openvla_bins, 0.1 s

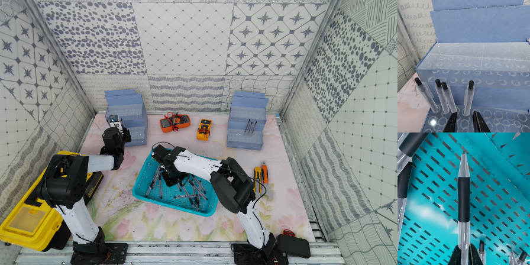R -105 220 909, -7 51 85, 88 -38 30, 8. L -389 -25 976, -25 -58 77, 97 -14 21, 18. Camera 888, 1 -63 -78

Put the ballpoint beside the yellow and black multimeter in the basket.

128 130 130 128 129 128 0 128 128 128 128 128 128 49
